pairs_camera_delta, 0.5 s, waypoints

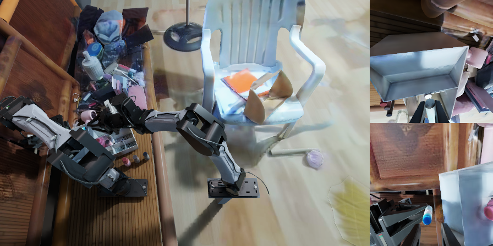R -360 11 765, -96 19 19, 26 49 83, 27. L -438 48 745, 4 27 96, -40 -88 26, 13. Camera 856, 0 -50 -87

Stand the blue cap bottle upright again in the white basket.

R: position x=-18 y=+9 z=-1 rotation rx=+1.0 ry=+1.2 rz=-0.2 grip=+1 | L: grip=-3
